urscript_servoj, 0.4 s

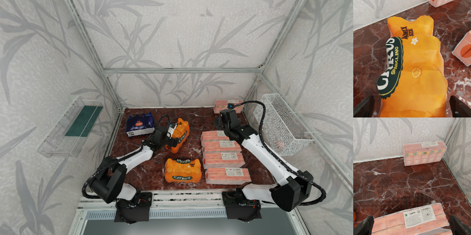R joints 25 75 71 -37 34 20, 370 -240 283, 80 -24 -55, -24 -97 8, 91. L joints -32 83 44 5 2 2, 353 80 147, 69 -46 -56, -57 -82 -1, 89. Camera -116 57 901, 64 0 -77, -1 -100 -1
servoj([0.4314, 1.3132, 1.2429, -0.6475, 0.5867, 0.3574]) # right
rq_move(5) # right
servoj([-0.5592, 1.4486, 0.7724, 0.0843, 0.0305, 0.0426]) # left
rq_move(11) # left

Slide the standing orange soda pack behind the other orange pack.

rq_move(4) # right
servoj([-0.4363, 1.3869, 0.7424, -0.1156, 0.5397, 0.3949]) # left
rq_move(41) # left
